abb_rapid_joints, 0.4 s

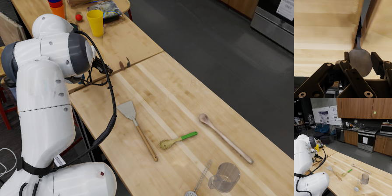R joints 58 47 -7 -91 -61 140 113, 527 527 42, 65 -15 -75, 20 98 -2, 43. Camera -12 -292 919, 46 47 -75, 71 -71 0
MoveAbsJ [58.0,47.4,-6.7,-91.2,-61.1,139.8,112.7], vmax, fine, tool0;
g_MoveTo 42.9;

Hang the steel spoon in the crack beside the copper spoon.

MoveAbsJ [57.6,50.1,-7.1,-89.7,-62.2,142.2,114.8], vmax, fine, tool0;
g_MoveTo 3.4;
